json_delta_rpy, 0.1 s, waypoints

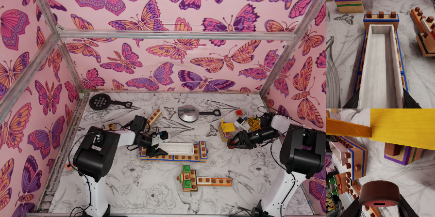R 334 -280 66, 1 72 -69, 17 -68 -71, 51. L 322 49 44, -2 -84 -54, -100 2 0, 52. Camera -116 71 879, 64 -1 -77, 0 -100 1

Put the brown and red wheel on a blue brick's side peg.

{"right": {"position": {"x": -3.6, "y": 24.0, "z": 24.9}, "rotation": {"roll": 3.7, "pitch": -19.9, "yaw": 14.2}, "grip": 0.38}, "left": {"position": {"x": 0.0, "y": 0.8, "z": -2.8}, "grip": 0.40}}
